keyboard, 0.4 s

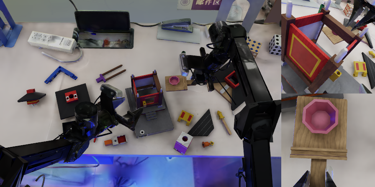R 175 781 483, -41 91 -4, -6 2 100, 18. L -42 755 375, 70 33 63, 71 -37 -59, 88. Camera 862, -1 88 48, 100 1 0

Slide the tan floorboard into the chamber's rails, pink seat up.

R> a8 f7 s4 i1 q5 j2 x15
